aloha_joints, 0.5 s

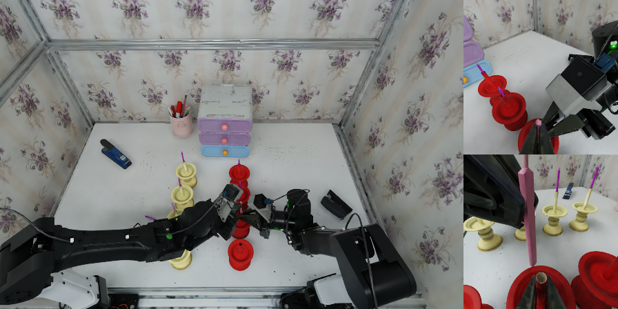R joints 15 80 15 38 -57 -22, 235 -96 103, 25 93 -25, 96 -26 -1, 11. L joints -67 83 49 13 -20 -8, 222 -79 184, 65 -66 -38, -71 -70 0, 4. Camera -139 -54 861, 63 -1 -77, -1 -100 1
[-1.177, 1.457, 0.858, 0.235, -0.354, -0.146, 0.04, 0.256, 1.404, 0.263, 0.668, -0.997, -0.392, 0.11]

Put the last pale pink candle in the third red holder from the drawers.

[-1.168, 1.484, 0.864, 0.248, -0.347, -0.135, 0.01, 0.256, 1.404, 0.264, 0.667, -0.997, -0.392, 0.05]
